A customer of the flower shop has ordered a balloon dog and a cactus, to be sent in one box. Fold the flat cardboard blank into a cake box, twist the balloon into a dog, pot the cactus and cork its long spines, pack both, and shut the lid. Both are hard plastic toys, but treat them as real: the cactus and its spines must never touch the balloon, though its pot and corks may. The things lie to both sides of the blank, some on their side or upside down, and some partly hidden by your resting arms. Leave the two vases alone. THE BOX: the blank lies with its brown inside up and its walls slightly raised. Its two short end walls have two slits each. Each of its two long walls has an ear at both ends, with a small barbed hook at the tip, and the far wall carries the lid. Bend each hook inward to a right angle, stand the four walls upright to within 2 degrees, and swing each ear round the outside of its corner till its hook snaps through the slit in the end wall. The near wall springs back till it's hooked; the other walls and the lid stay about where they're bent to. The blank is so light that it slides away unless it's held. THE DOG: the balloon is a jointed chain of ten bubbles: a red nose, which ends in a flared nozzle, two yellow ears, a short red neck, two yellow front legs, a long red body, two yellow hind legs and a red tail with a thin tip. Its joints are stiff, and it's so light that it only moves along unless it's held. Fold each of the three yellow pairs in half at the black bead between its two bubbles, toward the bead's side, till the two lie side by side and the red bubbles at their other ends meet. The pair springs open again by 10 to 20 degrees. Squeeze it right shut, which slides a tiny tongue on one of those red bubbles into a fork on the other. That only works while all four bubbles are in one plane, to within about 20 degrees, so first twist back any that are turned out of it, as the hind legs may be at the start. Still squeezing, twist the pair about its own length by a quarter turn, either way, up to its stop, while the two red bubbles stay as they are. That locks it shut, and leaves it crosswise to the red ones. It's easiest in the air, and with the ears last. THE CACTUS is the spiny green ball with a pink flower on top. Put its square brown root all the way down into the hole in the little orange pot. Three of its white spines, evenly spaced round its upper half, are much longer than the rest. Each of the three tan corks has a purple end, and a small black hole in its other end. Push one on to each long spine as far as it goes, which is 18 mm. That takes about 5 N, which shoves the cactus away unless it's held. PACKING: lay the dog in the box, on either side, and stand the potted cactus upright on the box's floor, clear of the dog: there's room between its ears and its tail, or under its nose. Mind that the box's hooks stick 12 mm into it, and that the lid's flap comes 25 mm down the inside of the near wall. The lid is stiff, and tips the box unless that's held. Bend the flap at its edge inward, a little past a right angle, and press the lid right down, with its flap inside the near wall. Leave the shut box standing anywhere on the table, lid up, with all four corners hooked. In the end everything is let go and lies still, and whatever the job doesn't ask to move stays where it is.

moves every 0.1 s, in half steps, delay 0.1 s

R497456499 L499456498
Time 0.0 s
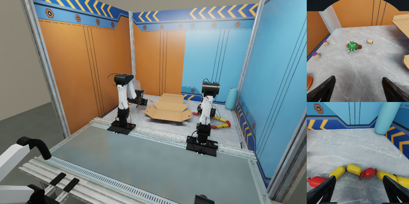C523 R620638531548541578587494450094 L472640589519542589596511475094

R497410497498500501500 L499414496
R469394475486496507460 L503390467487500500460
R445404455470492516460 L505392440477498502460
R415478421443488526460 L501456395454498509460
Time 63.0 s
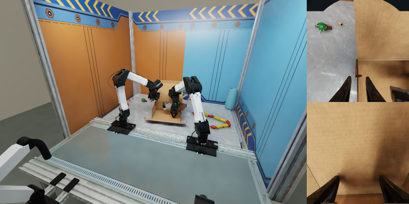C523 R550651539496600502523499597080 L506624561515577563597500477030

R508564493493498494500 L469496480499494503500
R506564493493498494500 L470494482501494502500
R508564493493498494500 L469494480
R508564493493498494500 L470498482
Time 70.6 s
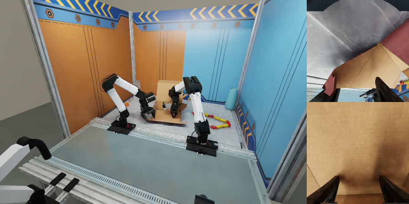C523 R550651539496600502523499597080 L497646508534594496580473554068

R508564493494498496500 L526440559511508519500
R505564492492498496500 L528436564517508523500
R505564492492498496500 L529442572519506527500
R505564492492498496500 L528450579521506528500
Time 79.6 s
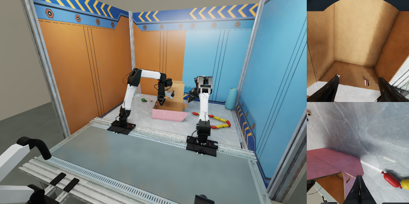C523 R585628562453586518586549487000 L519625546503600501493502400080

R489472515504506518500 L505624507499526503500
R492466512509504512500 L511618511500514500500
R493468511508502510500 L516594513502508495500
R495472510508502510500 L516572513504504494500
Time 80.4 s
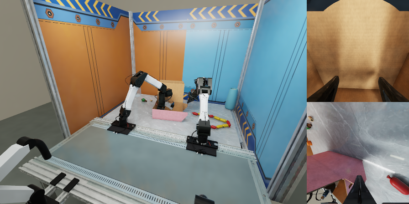C523 R583629563449584518582554481000 L520648547503600501478502403080

R496478508507500508500 L496516500
R496478508507500508500 L493516498
R496478508507500508500 L493516498
R496478508507500508500 L493516498
R496478508507500508500 L493516498
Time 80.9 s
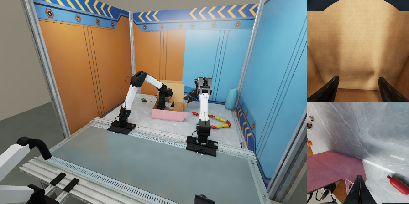C523 R583629563448584518582554482000 L521648548503600502478502403080

R498478507507500506500 L493516498
R500480506506500504500 L493516498
R500484506 L493516498
R501488502 L493514498
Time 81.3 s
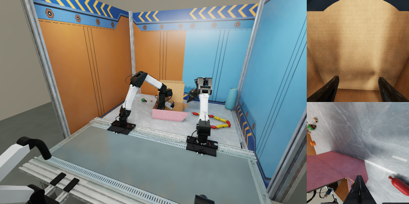C523 R583628564446582519580557482000 L521649548503600501478502403080

R501490502 L495508498
R500492500 L497504497
R500492500
R500492500
R500494500
R500492500
R502494499
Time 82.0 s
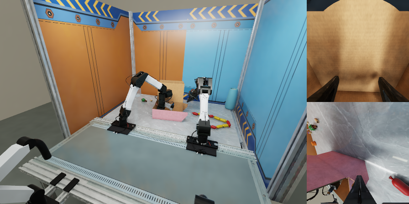C523 R583627564446582520580557482000 L520650548502600501477501403080

R500494500
R500494500
R500494500
R500494500
R502494499
R500494500 L504504494500498500500
R502494499 L508510486500494500500
R500494500 L506516487
R500494500 L503518490500494500500
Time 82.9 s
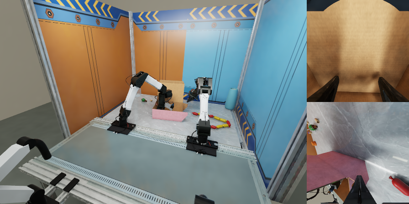C523 R583627564446582520580557482000 L520651547502600500478500402080

R492510501502496499500 L504522492
R484526502502494499500 L504524494
R478540504502492499500 L499536492
R474554504502490499500 L496548491
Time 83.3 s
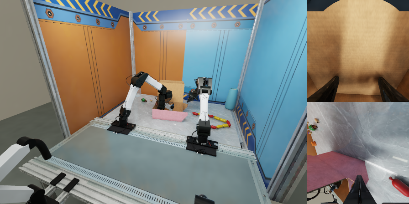C523 R583629564446582520580557482000 L520652547501600500480501402080

R472542493504490499500 L496556491
R475532484502492499500 L495564491
R484518474504494499500 L496564491
R493494475508496499500 L496564489
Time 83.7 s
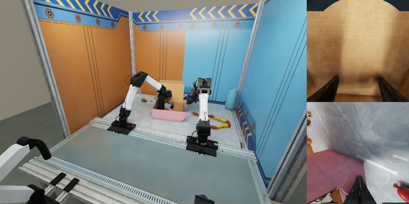C523 R580636562445582516580557483000 L520652547504600501480502402080

R491482471510496498500 L494564489498500505500
R489482470508496499500 L496564489498500505500
R480488469506496498500 L496564491498500507500
R475494469504496499500 L496564489498500507500
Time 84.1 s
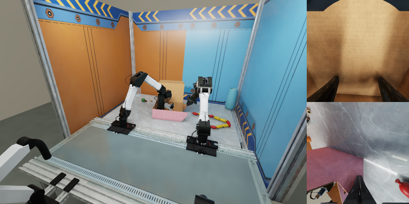C523 R579636557445582518580558484000 L520652547504600501480502402080

R470494471 L496564491498500507500
R463494475 L495564491498500507500
R468494484 L496564491498500507500
R474494488 L496564489498500507500
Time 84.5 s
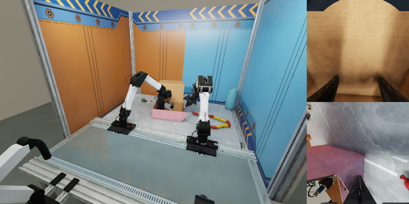C523 R576635554445581519580558486000 L520652547504600501480502402080

R483494489 L496564489498500507500
R486496490 L496564491498500507500
R506494483 L495564491498500507500
R529492474 L496564491498500507500
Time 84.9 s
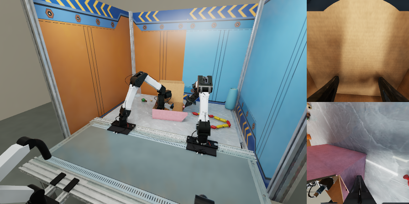C523 R576635554445581519580558486000 L520652547504600501480502402080

R544468469 L494564489498500507500
R554444467 L494564489498500507500
R546432474 L494564489498500507500
R514440480514498486540 L496564491498500507500
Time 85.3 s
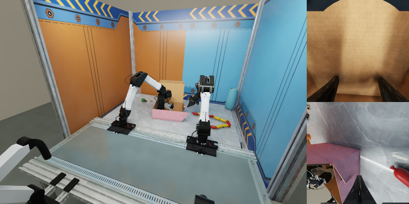C523 R583633551445582518580557483000 L520652547504600501480502402080

R486460480522500473540 L496564491498500507500
R474478476526504462535 L494564489498500507500
R476490492532508454512 L496564489498500507500
R488496507535514451506 L496564489498500507500
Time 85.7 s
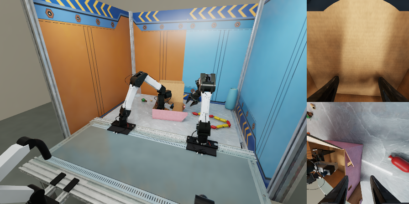C523 R580626545453585525585551489047 L520652547505600501480502402080

R497500514539520449500 L496564491498500507500
R501496519540522449500 L496564491498500507500
R503490520542524448500 L495564491498500507500
R505484526541524450500 L496564489498500507500
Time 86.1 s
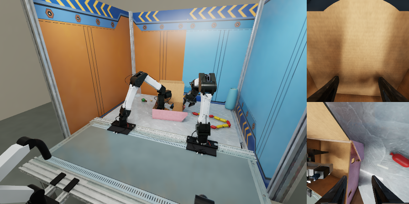C523 R574627541472588537594533493050 L520652547505600501480502402080

R509482524539524456500 L496564489498500507500
R514480525537522461500 L494564489498500507500
R515480522534522466500 L496564491498500507500
R512478521535520468500 L496564491498500507500
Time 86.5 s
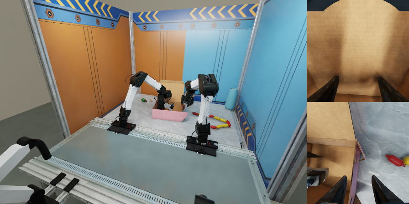C523 R571627540491586550598516492050 L520652547505600501480502402080

R509478518535520468500 L496564491498500507500
R509476518533518473500 L496564491498500507500
R514476520527516481500 L496564491498500507500
R519476523521516488500 L494564489498500507500
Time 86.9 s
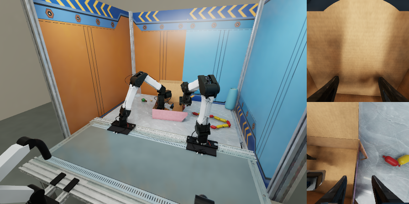C523 R569627540502582557599504490050 L520652547505600501480502402080

R518478521518514491500 L495564491498500507500
R515480518514512493500 L496564491498500507500
R513482517515510494500 L496564491498500507500
R513482517515508494500 L496564489498500507500
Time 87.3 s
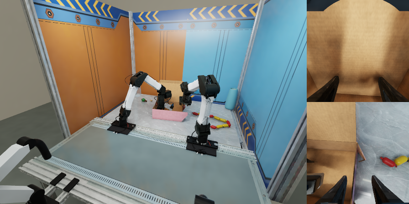C523 R570626540506580559599502488050 L520652547505600501480502402080

R511482517515508494500 L495564491498500507500
R510482515513508495500 L494564489498500507500
R510484515513508495500 L494564489498500507500
R512482515513508495500 L496564491498500507500
R510484515513508495500 L495564491498500507500
R510484515513508495500 L495564491498500507500
R510482515513508495500 L495564491498500507500
R510484515513508495500 L496564489498500507500
R510484515513508495500 L496564491498500507500
R510484515513508495500 L496564491498500507500
R510484515513508495500 L496564489498500507500
R510484515513508495500 L496564489498500507500
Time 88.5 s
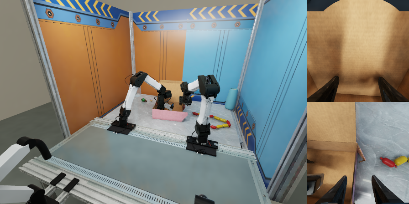C523 R570626541506580560599502487050 L520652547505600501480502402080

R509486512511508496500 L496564491498500507500
R507490506507504497500 L495564491498500507500
R503494503 L494564489498500507500
R501496502 L496564489498500507500
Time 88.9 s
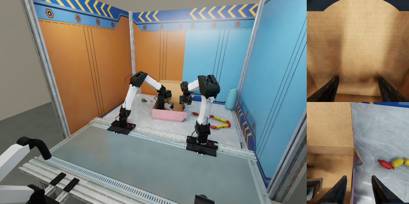C523 R571625542509577563599501485050 L520652547505600501480502402080

L496564491498500507500
L494564489498500507500
R502504523502504499500 L495564491498500507500
R505508541502506499500 L495564491498500507500
R502510546502508499500 L496564489496500508500
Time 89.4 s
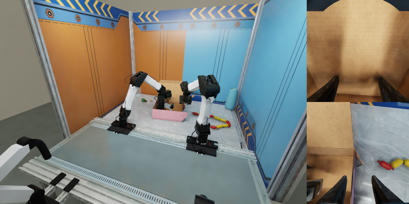C523 R571625543510577564599501484050 L520652547505600501480502402080

R502514551502506499500 L496564491498500507500
R504510545503506501500 L494564489498500507500
R504508545 L495564491498500507500
R507508540 L496564489496500508500
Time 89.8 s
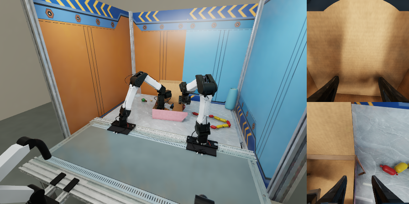C523 R571627548511577563598500482050 L520652547505600501480502402080

R506506532 L496564489496500508500
R505508526 L496564489498500507500
R503510525 L496564489498500507500
R504514526 L495564491496500508500
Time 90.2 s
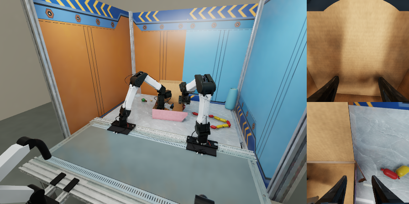C523 R571628551512576564598501481050 L520652547505600501480502402080

R504516526 L495566491496500508500
R504514526 L496564489498500507500
R502508523 L496564489498500507500
R501502521 L496564491498500507500
